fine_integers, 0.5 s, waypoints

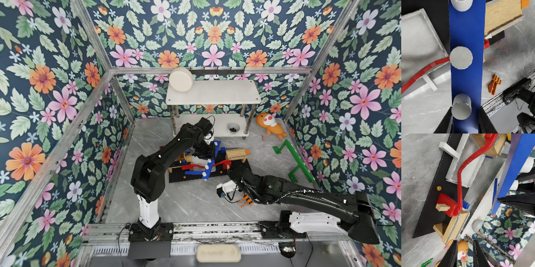R 217 -70 192, 72 27 -64, 47 49 73, 19. L 301 18 178, -4 -46 -88, -24 -85 46, 28. Camera -125 84 908, 63 -1 -78, -2 -100 0
21740,-6959,19191,10635,21747,8218,1864,30139,1783,17752,26352,-3387,235,2772

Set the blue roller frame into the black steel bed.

23421,-1537,19705,10319,19769,10748,1826,31178,73,15125,26378,-3560,-628,1202
